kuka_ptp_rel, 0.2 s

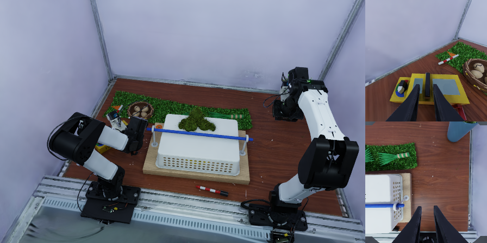R joints 2 74 76 -66 0 2, 292 -294 225, 43 0 -90, 0 -100 0, 26. L joints -18 70 12 13 -63 -41, 249 381 87, 58 75 -33, 79 -61 0, 28. Camera -440 -13 882, 70 9 -71, 15 -99 1

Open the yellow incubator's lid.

R: GRIP(26.3)
L: PTP_REL {A1 1.03, A2 1.96, A3 -1.04, A4 4.18, A5 0.73, A6 1.56}
L: GRIP(28.3)
